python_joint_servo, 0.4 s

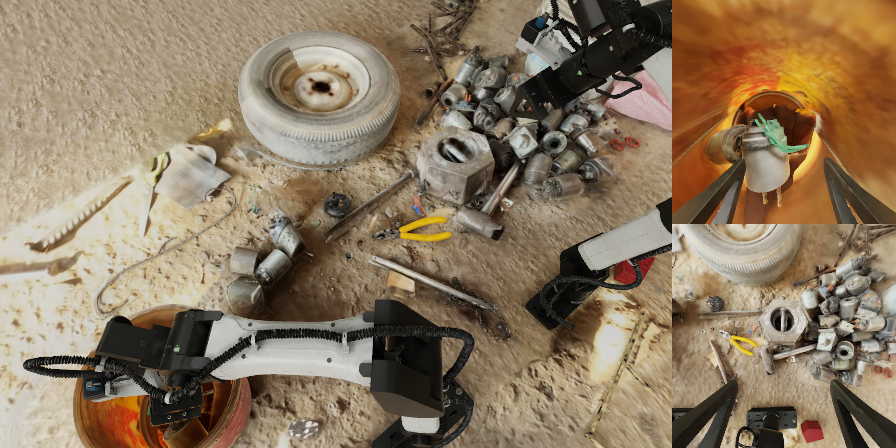R joints -14 77 99 -85 -5 -11, 271 -260 331, 47 -3 -88, -3 -100 2, 94. L joints 46 101 87 -52 0 -21, 293 516 169, 28 30 -91, 90 -41 14, 79. Camera 5 407 895, 42 -33 -85, -62 -79 0
right.servo_j([-0.237, 1.338, 1.724, -1.477, -0.087, -0.196])
right.gripper.move(0.094)
left.servo_j([0.810, 1.763, 1.525, -0.901, -0.005, -0.364])
left.gripper.move(0.079)

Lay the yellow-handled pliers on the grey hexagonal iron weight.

left.servo_j([0.809, 1.820, 1.888, -1.284, -0.004, -0.366])
